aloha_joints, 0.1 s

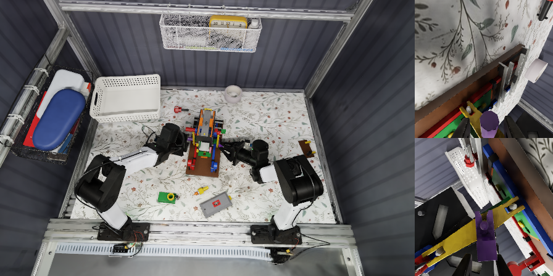R joints 15 104 29 57 -42 106, 353 -90 88, 51 83 -23, -51 8 -85, 23. L joints -30 100 53 4 2 -106, 391 74 73, 61 -41 -68, 72 -7 69, 34. Camera -100 -15 981, 48 -1 -88, 2 -100 2
[-0.516, 1.738, 0.923, 0.064, 0.040, -1.842, 0.37, 0.259, 1.816, 0.511, 0.988, -0.729, 1.848, 0.25]

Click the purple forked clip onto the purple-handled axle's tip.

[-0.516, 1.738, 0.923, 0.065, 0.040, -1.844, 0.37, 0.259, 1.816, 0.511, 0.988, -0.729, 1.848, 0.24]
